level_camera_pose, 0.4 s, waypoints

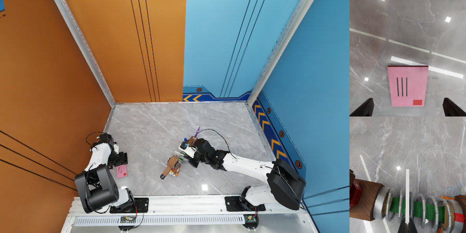R 50 801 345, -64 70 32, 45 -1 90, 4. L -344 842 310, 0 100 0, 96 0 29, 83. Camera 892, -1 78 63, 100 2 0
R513700336436570532545499590004 L414710328500600500596500529083

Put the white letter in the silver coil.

R513701336437571532545500590016
